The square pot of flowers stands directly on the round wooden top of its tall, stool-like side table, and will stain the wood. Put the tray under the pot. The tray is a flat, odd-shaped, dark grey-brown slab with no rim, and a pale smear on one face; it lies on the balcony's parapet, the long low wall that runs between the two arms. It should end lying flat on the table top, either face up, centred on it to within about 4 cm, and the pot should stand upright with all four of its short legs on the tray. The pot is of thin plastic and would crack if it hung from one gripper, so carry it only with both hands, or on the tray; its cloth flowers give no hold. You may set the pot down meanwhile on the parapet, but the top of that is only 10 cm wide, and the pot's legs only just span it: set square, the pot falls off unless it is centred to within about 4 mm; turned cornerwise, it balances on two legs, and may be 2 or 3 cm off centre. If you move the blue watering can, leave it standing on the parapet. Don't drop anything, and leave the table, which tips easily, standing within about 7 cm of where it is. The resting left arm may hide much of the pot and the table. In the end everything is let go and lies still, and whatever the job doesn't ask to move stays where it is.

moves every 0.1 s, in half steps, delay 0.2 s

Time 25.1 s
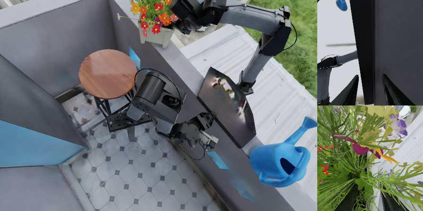C569 R539632404475568569590542491043 L586659299584507553493600497051

L516484495496502495491
L512486497498502496491
L508490499498500496491
L503494500500500497491
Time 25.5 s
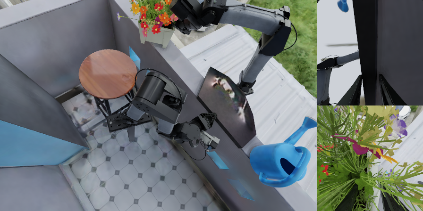C569 R539632404475568569590542491043 L587659299585507553494600496039

L503492500500500497491
L503496500498500499491
L502498501500500500491
L502498501500500500495
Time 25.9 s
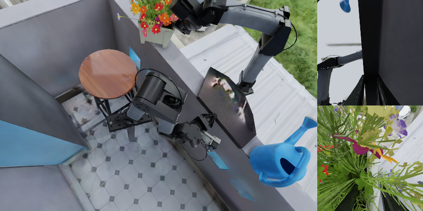C569 R539632404475568569590542491043 L588657299585506552496600496027

L502498501500500500495
L498498499500500500495
L494496495500500500506
L486496489
